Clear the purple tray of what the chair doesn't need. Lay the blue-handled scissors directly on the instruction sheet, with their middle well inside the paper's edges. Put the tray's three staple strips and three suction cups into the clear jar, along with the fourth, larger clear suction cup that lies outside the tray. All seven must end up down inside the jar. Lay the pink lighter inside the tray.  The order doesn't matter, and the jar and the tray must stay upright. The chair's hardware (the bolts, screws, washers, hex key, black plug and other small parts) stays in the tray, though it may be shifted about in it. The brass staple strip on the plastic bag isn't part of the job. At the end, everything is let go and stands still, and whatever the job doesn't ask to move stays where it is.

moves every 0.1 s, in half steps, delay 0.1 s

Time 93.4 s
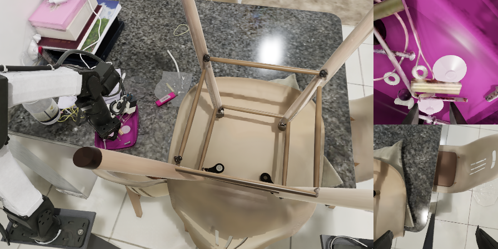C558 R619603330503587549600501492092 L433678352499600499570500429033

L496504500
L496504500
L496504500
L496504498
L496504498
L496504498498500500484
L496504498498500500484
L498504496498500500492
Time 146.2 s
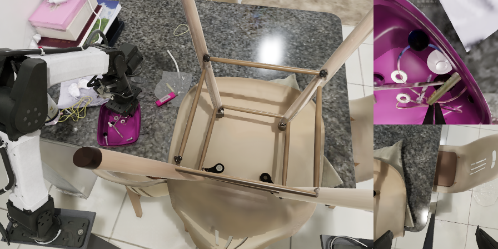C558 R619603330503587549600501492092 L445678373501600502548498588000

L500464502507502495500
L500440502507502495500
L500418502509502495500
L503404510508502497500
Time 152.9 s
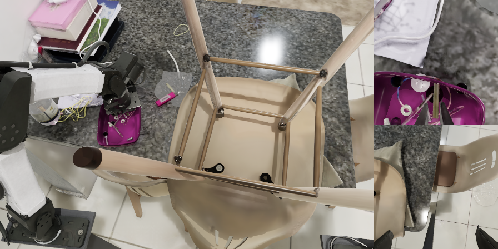C558 R619603330503587549600501492092 L441675377485592536594502533012

L502512500
L500514498
L498512496
L497510494
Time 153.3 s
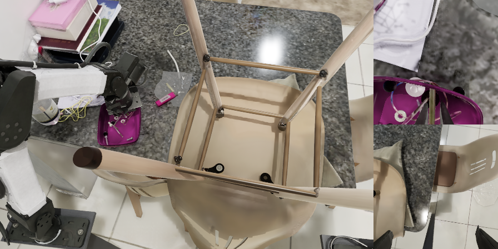C558 R619603330503587549600501492092 L442676378486592537594501533012

L497510494
L497510494
L497510494
L497510494
L497508494
L497506494
L498500496
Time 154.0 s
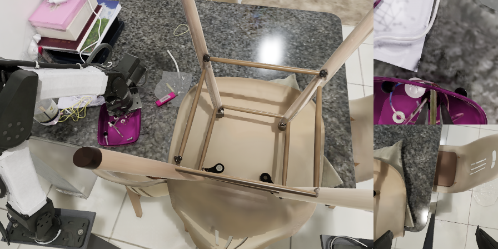C558 R619603330503587549600501492092 L442677378485592537594502533012

L498500496
L498500496
L498500496
L498500496
L498500496498500498495
L498500496498500498495
L500500496498500498495
L502500496498500498495
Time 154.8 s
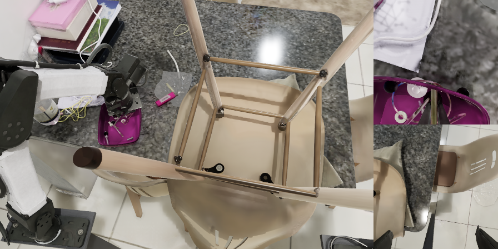C558 R619603330503587549600501492092 L441677378485592537594502533006

L502500496498500498495
L502500496498500498495
L502500496498500498507
L502482498503500496500
L500462498507500495500
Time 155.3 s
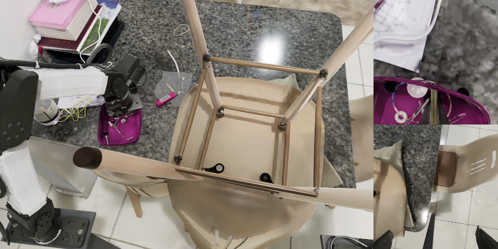C558 R619603330503587549600501492092 L441677378485592537594502533006

L500440500507500495500
L503418508509500495500
L508408519508500497500
L514404531508500497500
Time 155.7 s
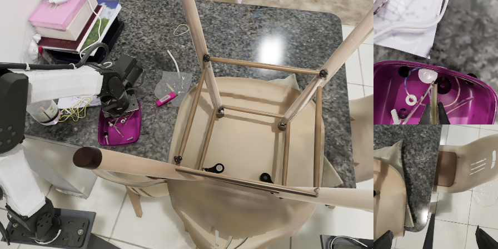C558 R619603330503587549600501492092 L439674373484593532594505533006

L517420538513500494500
L516440536515500494500
L512454529513500494500
L512454529513500494500
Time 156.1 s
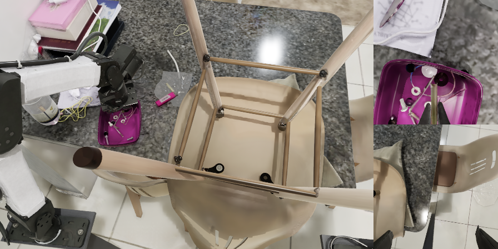C558 R619603330503587549600501492092 L440668374484594530594506532006

L512454531513500494500
L514454531515500494500
L509462523514500496500
L504476514508500499500
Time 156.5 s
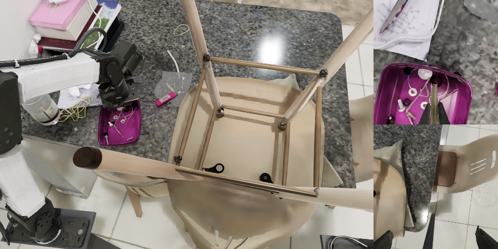C558 R619603330503587549600501492092 L442664376486593534595502533006

L501486510
L499494506
L496500502
L496500502
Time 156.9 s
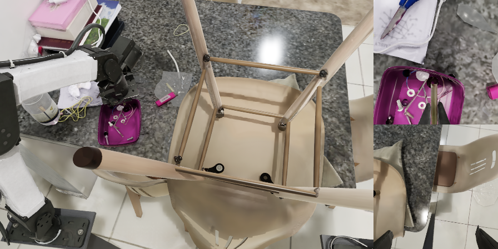C558 R619603330503587549600501492092 L442663378487592536594501533006

hold
hold
hold
hold
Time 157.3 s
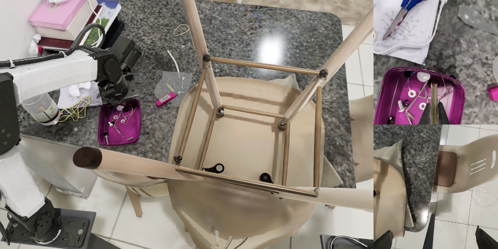C558 R619603330503587549600501492092 L442662378486592536594501533006

L471480497494502499500
L441460495487502495500
L411434495481506492500
L401416498480508486500
L401414496478512485500
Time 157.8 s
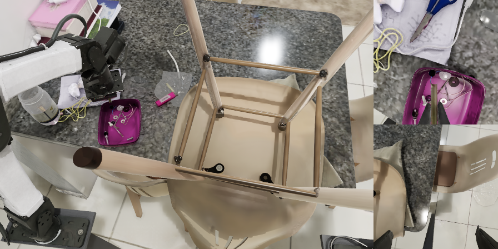C558 R619603330503587549600501492092 L427654376484595526593506535006

L405420493476516483500
L419442494478518485500
L431458498482518484500
L441474495482518486500
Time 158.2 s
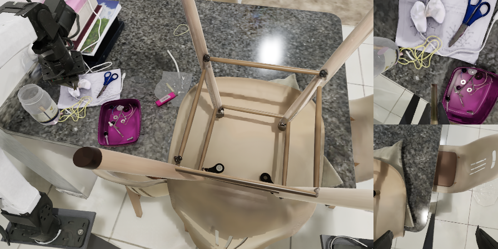C558 R619603330503587549600501492092 L411641375488598516594506534006

L460492499484516488500
L456506501484514488500
L445512498482512488500
L429512496480510488500
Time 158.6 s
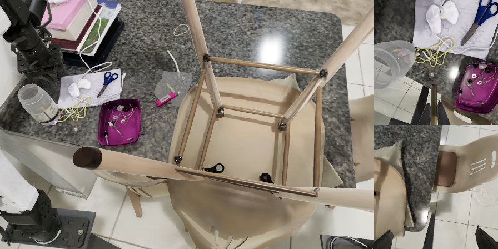C558 R619603330503587549600501492092 L400635374492599511595504530006

L448512500485510490500
L454518501487512490500
L458522501487512490500
L454524500487510490500
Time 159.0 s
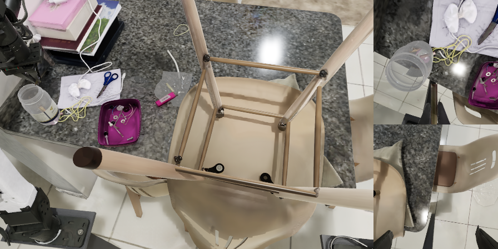C558 R619603330503587549600501492092 L389634374493600506596505528006

L462526499487508490500
L472524499489508489500
L484522502491506489500
L494530503491506489500
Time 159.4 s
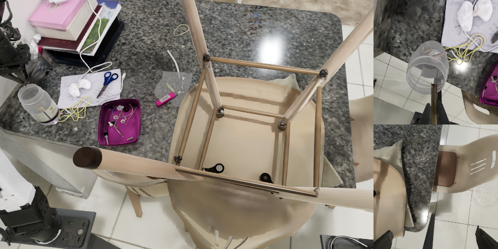C558 R619603330503587549600501492092 L381634373494600502597505525006

L498536502488504487500
L500540502486502488500
L500542502486500488500
L500540502486500488500
